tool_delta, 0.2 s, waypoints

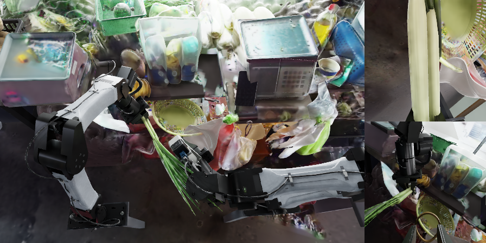R -10 573 232, -50 23 84, 79 -29 55, 24. L -149 752 404, 37 93 -1, 75 -30 59, 17. Camera 751, -1 88 47, 100 1 0

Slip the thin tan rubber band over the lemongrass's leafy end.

R501500500500500500497 L500502495499502501483
